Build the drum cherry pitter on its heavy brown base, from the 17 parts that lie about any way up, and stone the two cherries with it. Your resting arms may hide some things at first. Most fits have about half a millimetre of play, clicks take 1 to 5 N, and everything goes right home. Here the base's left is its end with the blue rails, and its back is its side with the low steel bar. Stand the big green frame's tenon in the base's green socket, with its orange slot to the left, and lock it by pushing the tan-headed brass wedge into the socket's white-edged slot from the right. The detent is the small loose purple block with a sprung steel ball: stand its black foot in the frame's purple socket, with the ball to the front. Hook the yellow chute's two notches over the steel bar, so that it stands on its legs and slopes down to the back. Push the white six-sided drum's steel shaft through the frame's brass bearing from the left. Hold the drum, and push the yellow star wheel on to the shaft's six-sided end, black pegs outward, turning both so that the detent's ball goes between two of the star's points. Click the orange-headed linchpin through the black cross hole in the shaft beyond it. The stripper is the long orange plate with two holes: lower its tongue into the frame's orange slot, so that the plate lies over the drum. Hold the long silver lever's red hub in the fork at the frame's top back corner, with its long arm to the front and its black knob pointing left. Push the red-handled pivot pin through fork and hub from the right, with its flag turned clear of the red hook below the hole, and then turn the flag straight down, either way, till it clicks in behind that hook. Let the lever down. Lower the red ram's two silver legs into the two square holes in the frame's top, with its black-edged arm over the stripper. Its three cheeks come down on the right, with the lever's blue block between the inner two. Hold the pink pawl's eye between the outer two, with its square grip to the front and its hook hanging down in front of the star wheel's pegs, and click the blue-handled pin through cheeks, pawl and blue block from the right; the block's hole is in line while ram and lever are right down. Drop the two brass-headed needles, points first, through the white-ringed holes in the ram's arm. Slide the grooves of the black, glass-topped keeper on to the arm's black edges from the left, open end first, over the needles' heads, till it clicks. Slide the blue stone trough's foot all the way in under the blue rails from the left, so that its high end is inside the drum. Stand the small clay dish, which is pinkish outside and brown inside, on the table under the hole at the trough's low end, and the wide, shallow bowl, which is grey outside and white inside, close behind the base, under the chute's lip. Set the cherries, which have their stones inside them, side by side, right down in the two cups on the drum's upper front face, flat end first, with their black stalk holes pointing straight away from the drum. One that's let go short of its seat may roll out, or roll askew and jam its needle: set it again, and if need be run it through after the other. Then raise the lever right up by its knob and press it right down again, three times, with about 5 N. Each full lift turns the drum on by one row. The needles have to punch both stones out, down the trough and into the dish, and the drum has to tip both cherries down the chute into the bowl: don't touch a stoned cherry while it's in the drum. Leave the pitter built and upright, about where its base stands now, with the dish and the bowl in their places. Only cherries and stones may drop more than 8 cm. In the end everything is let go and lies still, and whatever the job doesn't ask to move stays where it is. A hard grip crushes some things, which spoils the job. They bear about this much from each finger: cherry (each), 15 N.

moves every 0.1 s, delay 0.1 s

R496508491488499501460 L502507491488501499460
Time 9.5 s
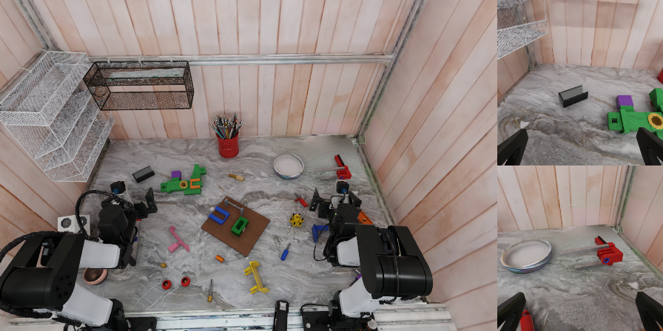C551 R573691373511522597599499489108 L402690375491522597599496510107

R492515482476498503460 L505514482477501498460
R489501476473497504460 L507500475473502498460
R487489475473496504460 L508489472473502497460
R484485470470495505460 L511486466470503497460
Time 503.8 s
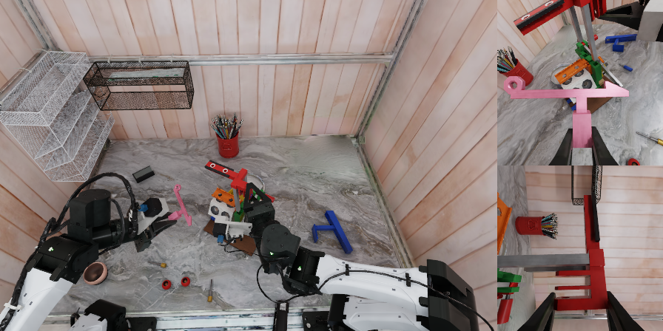C551 R501644343472501596496400500047 L451657333574549547543520412016

R504492500502501503490
R503495500
R502498500
hold
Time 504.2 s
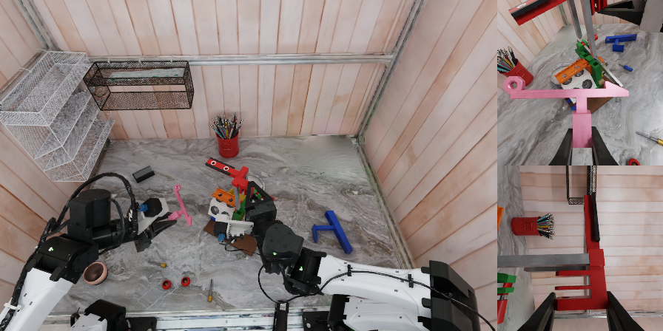C551 R501642343473499596498400498047 L451657333574549547543520412016

hold
R502504501
R502508501
R501510500
R500508500
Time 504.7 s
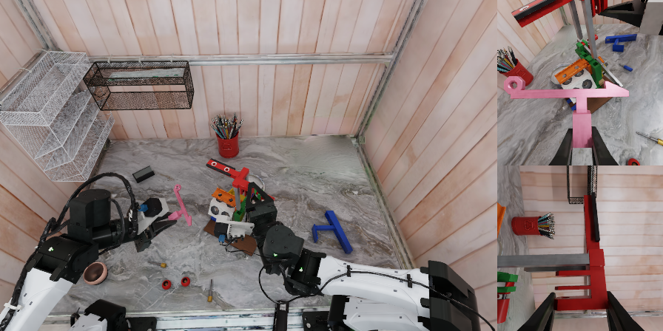C551 R502644342473499596498400498047 L451657333574549547543520412016

R499507500
R499509501
R499511501
R498512501
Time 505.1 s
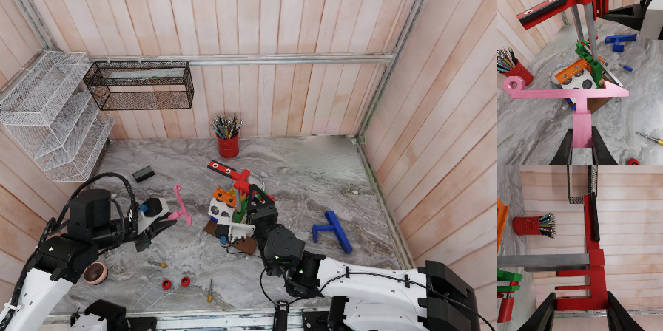C551 R502645342473498596499400498047 L451657333574549547543520412016

R498509501
R498505501
R498503501
R498503501
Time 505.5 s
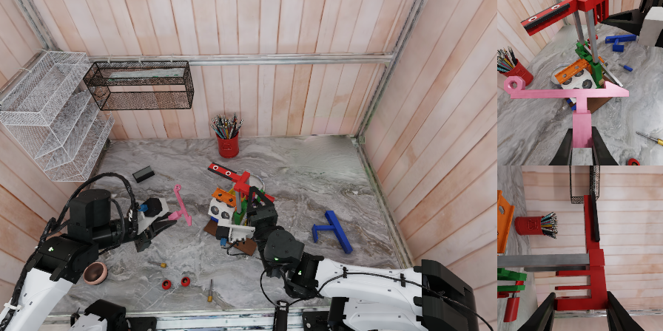C551 R502647342473498596500400498047 L451657333574549547543520412016

R498504501
R498504501
R498504501
R498505501
R498505501
R498505501
R498505501
R498505501
R498504501
R499503501
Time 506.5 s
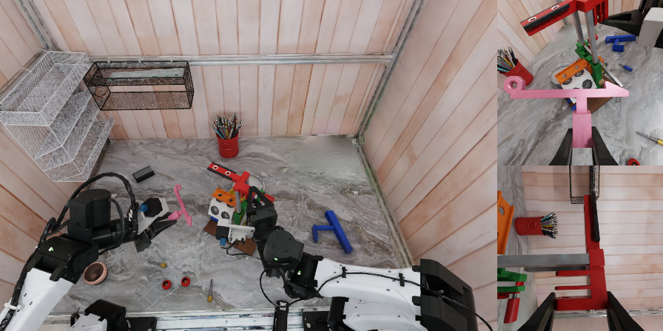C551 R502647342473498596499400498047 L451657333574549547543519412016

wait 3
R500503501
R500505501
R500507501
R500508501
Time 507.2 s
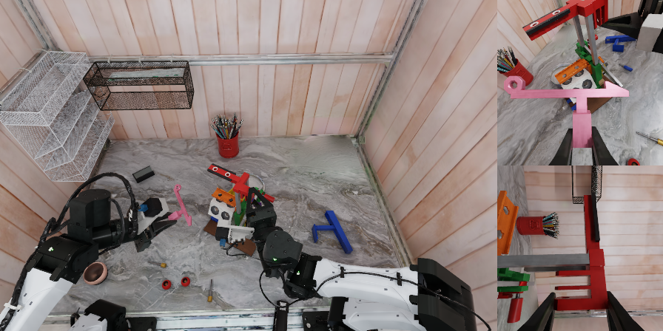C551 R502649342473499596498400498047 L451657333574549547543519412016

R500508501
R500509501
R500508500
R500508500
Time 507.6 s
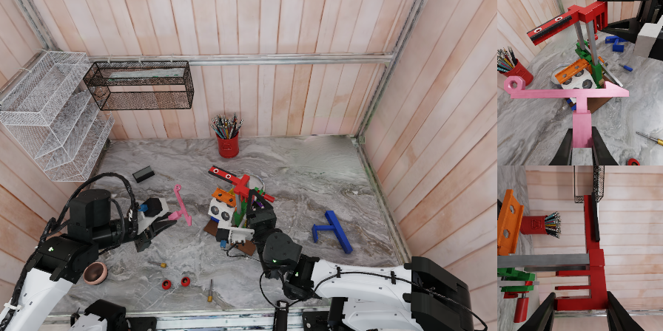C551 R502651343473499596499400498047 L451657333574549547543519412016

R500508500
R500508501
R500508501
R500509501
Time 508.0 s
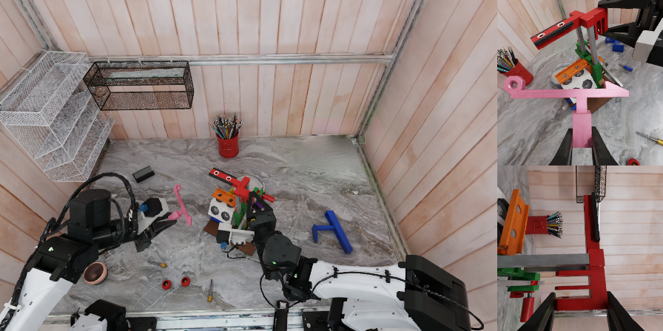C551 R502654343473498596499400498047 L451657333574549547543519412016

R500509500
R500509500
R500509500
R500509500
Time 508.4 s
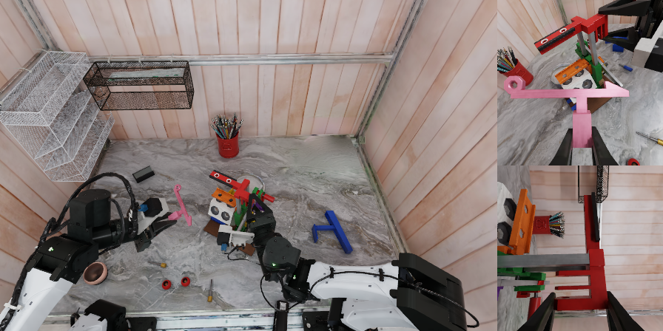C551 R502656343473498596499400498047 L451657333574549547543519412016

R500507501
R500504500
R500502500
hold
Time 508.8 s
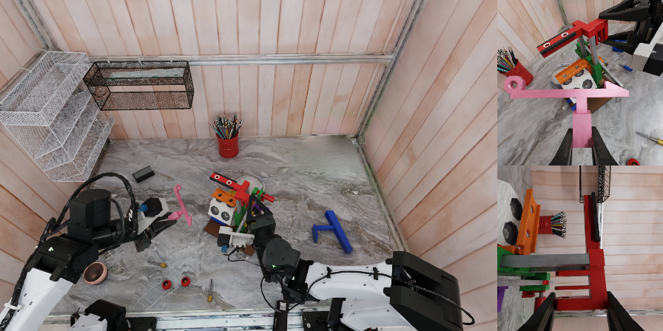C551 R502658343473498596499400498047 L451657333574549547543519412016

hold
R500504501
R499507501
R499509501
R500509500
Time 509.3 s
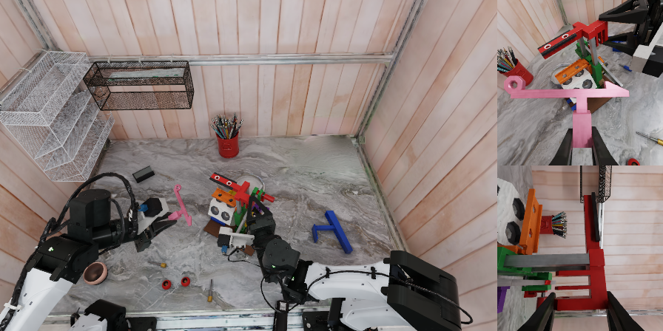C551 R502660343473499596498400498047 L451657333574549547543519412016

R501507500
R500507500
R500508500
R500509500
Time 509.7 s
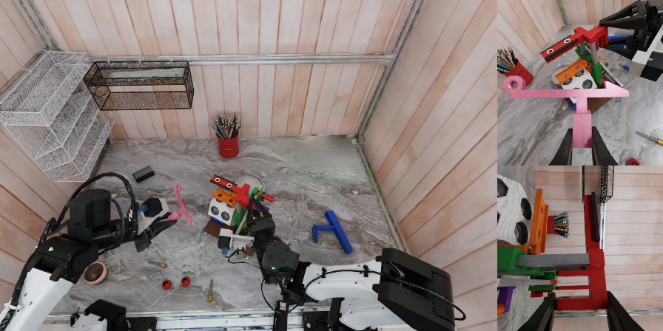C551 R502662343473499596498400498047 L451657333574549547543519412016

R500508500
R500509500
R500509500
R500508500
